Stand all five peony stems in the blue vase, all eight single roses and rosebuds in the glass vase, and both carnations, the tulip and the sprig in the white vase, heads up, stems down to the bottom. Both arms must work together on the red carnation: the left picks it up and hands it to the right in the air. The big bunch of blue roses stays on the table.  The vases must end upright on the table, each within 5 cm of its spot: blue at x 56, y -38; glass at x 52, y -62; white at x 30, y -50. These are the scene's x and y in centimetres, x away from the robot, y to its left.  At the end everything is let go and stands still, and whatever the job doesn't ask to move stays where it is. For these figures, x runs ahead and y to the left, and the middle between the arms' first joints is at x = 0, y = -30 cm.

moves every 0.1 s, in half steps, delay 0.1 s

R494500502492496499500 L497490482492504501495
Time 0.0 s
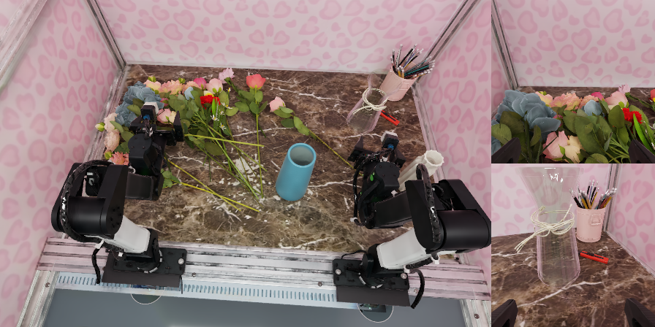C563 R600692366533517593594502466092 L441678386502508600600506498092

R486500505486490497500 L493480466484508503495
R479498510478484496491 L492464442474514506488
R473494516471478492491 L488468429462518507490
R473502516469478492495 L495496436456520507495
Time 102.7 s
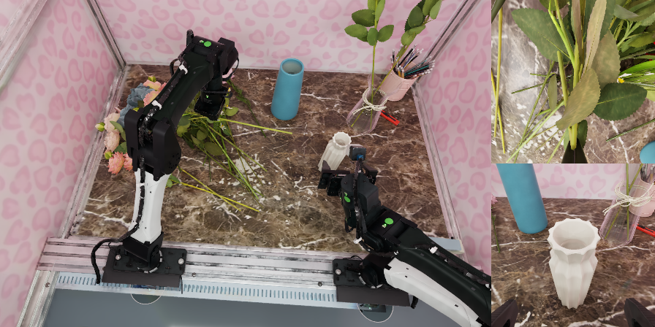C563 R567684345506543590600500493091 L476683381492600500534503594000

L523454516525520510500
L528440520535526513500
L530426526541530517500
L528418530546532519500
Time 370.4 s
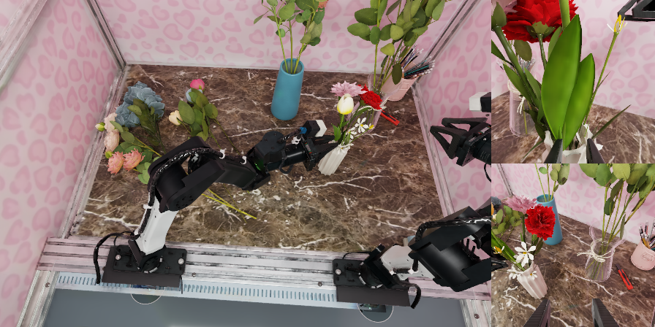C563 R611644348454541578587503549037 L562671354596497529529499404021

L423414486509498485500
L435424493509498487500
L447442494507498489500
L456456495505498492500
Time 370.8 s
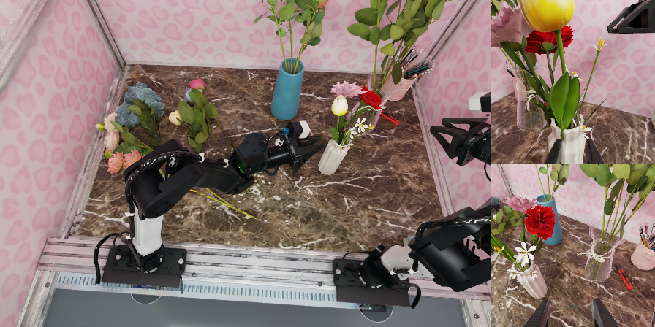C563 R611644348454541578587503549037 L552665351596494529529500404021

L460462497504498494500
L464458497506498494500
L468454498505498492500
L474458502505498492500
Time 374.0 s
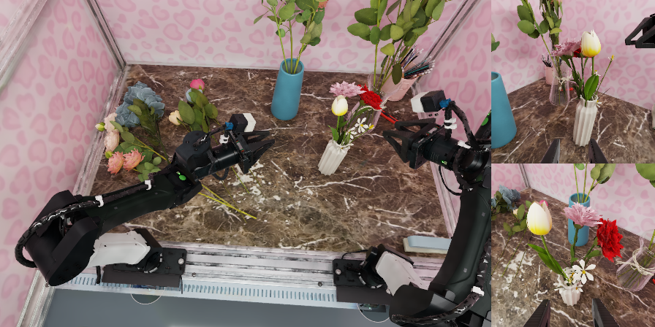C563 R578641342451549572583503555037 L515651347589504546546495411026

R455496514494518496500 L434544499476482528500
R437496511494514496500 L418540500476480530500
R459492511496518496500 L434534499480484526500
R465490517498522496500 L435536495480484526505
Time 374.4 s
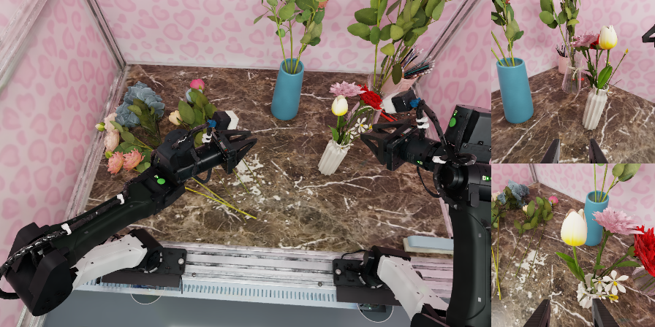C563 R565641340450554568582504557037 L504652347583515553555493417026

R457490519498522496500 L433532495478484528505
R439482519500520496500 L419518496480482526500
R460478523504522498500 L435506495486486521500
R464472529506526500500 L437506491486488521500
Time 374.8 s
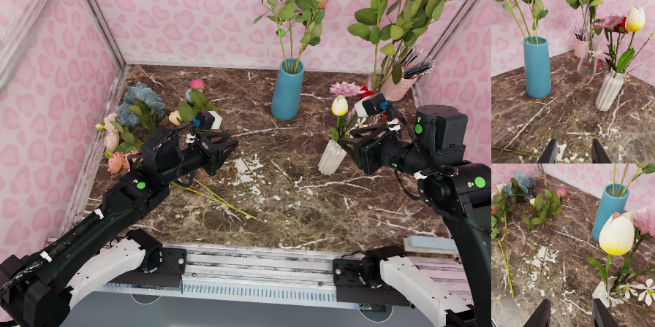C563 R555643338452559565582504557037 L494654347576526559563491423030

R457472535508526499500 L437514485482490523500
R432472531506520500500 L423510486480488524500
R450468532508520501500 L441504485483492519500
R453472540508522503500 L440506481483494519500
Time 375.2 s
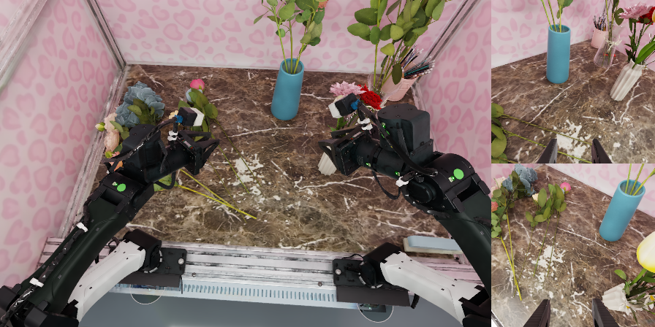C563 R544644338456564563583502556037 L482653347568535565571492430030

R449478544508522503500 L438510477481494520500
R429478544508518505500 L422506480480490522500
R441476539511514507500 L444502476483496517500
R445484546511516507500 L448504474483498517506
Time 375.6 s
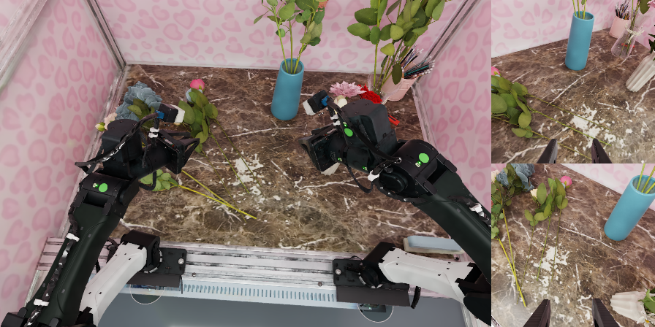C563 R535647341461568562585501553037 L470653347558545568578493438030

R444488553511514507500 L444508470481498518506
R430494560509512507500 L428504474479492520500
R442492551509510507500 L448502476483498515500
R446496554509510507500 L454508476481500516500
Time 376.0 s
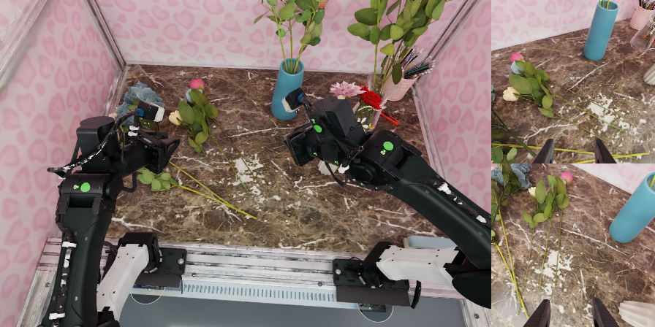C563 R525653347464571560586500551037 L456651346546553571585496447035

R444498559509510509500 L450510474479500516500
R435506567509510507500 L434504475479496518500
R444502557509508507500 L454502476483500513500
R448506558511508507500 L464504475483504511500
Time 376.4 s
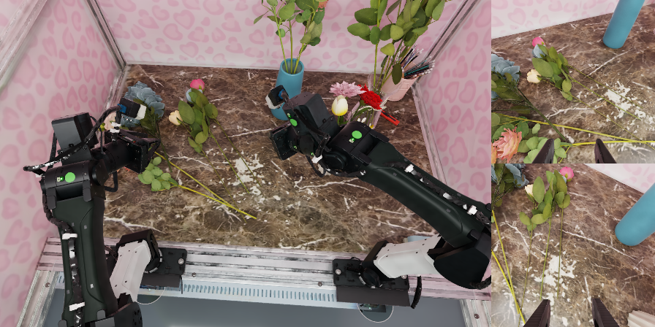C563 R519658352467574559587499550037 L446651345537561570589499454035

R449504562511506509500 L466506473483504509500
R441512573511506509500 L452500478483500511500
R451508564509506509500 L466500481487502509500
R451512562509506507494 L482500481488506505505
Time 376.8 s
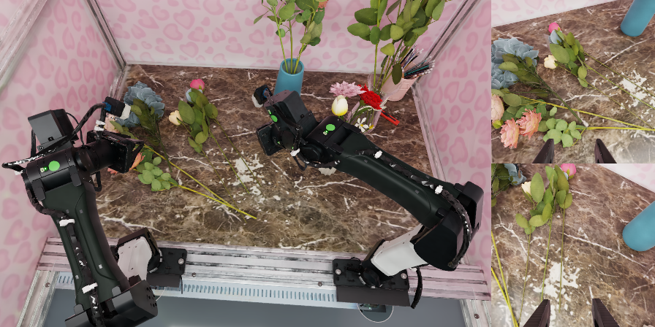C563 R512667359468576557587499550037 L435651344528569567592502460035

R449510566509506509494 L490500481490506503505
R442516577507506510500 L487498483490502503500
R453514566507506508500 L493496487492504503500
R453518564507506508500 L501498490494506500500
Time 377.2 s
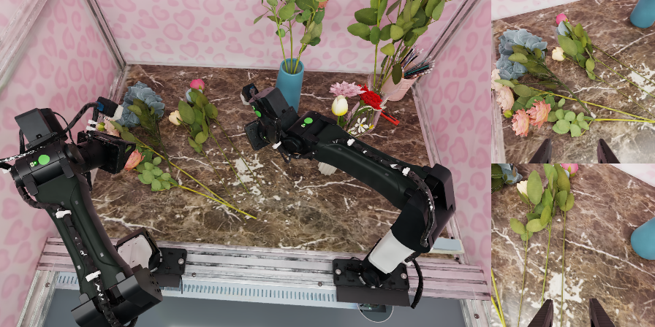C563 R506672365469577556587499549032 L432651342525571566592504461039

R451520564507504508500 L507498489494506498500
R442524575507504508500 L509498491496504498500
R453520564505504508500 L509498491496504498500
R453526562504504506495 L507498491496504498500
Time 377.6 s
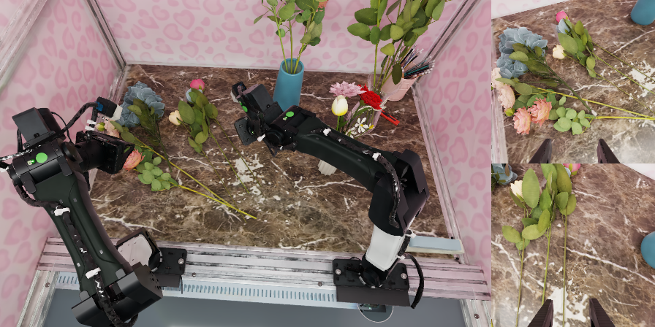C563 R500680372471578555587499549032 L432651342525572565592504460040

R453526562504504506495 L508498493
R445532570504504506500 L506498496
R456530560504504504500 L504500498
R460540555504504504500
